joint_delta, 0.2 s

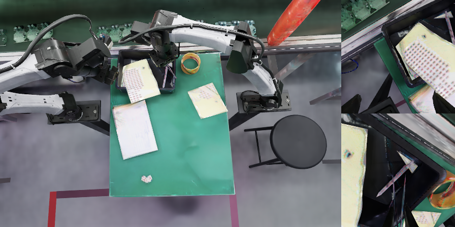R joints 70 134 130 -87 4 42, 164 10 90, 5 -3 -100, 48 -88 5, 13. L joints -69 60 58 -70 -15 -36, 117 231 161, 37 -20 -91, -50 -87 -1, 91. Camera -237 4 889, 23 0 -97, -6 -100 -1

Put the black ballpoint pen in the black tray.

R505496420609500530487 L500500500500500500501
